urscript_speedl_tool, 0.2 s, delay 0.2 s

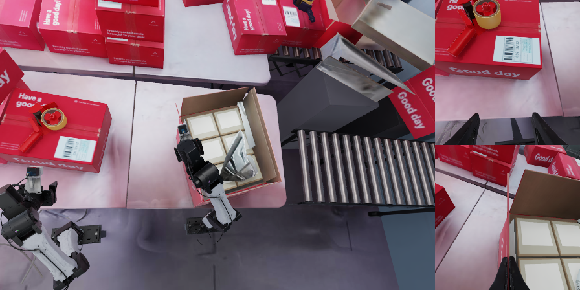R 109 972 349, -12 59 79, 93 -21 30, 4. L -389 1085 166, 0 74 67, 100 1 0, 62. Camera 1415, 23 92 31, 97 -24 0

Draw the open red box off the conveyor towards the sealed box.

speedl(in_tool([-0.005, -0.013, -0.009, -0.01, 0.00, -0.03]), a=5) # right
rq_move(255) # right
speedl(in_tool([0.000, 0.000, 0.000, 0.00, 0.00, 0.00]), a=5) # left
rq_move(89) # left
